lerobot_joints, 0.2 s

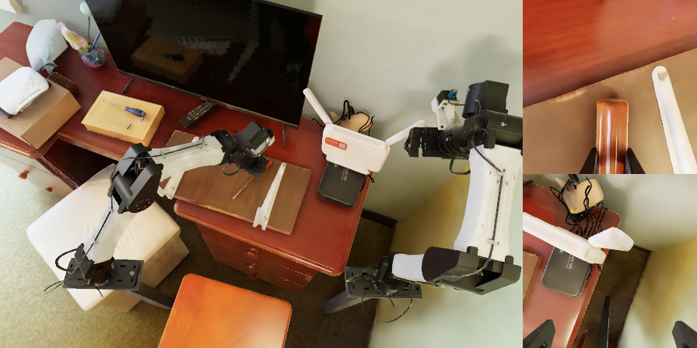R joints -13 77 97 -84 -6 -11, 272 -445 308, 45 1 -89, -1 -100 -2, 95. L joints -51 135 108 -38 3 -17, 346 -37 40, 23 -37 -90, -59 -79 17, 23. Camera -163 -42 962, 47 0 -88, 3 -100 1
{"right_j1.pos": -13.4, "right_j2.pos": 76.7, "right_j3.pos": 96.6, "right_j4.pos": -84.2, "right_j5.pos": -6.3, "right_j6.pos": -11.1, "right_grip.pos": 100, "left_j1.pos": -50.8, "left_j2.pos": 134.6, "left_j3.pos": 107.8, "left_j4.pos": -37.6, "left_j5.pos": 3.0, "left_j6.pos": -17.3, "left_grip.pos": 24}

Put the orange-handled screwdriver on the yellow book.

{"right_j1.pos": -13.4, "right_j2.pos": 76.7, "right_j3.pos": 96.6, "right_j4.pos": -84.2, "right_j5.pos": -6.3, "right_j6.pos": -11.1, "right_grip.pos": 100, "left_j1.pos": -50.5, "left_j2.pos": 134.2, "left_j3.pos": 109.7, "left_j4.pos": -40.5, "left_j5.pos": 3.1, "left_j6.pos": -17.0, "left_grip.pos": 0}
